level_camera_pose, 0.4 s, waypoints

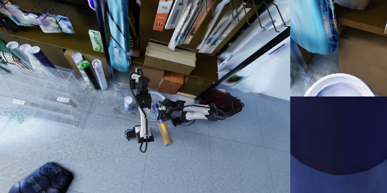R 294 1071 252, -47 73 -50, 85 53 -3, 65. L 45 749 471, -19 44 88, 98 0 21, 65. Camera 1193, 13 91 40, 99 -14 0
R574768313453573450585553497065 L511687368481544588598500521065

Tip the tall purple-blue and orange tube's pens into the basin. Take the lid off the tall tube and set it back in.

R571759315454561435584552488045 L511687368481544588598500521060
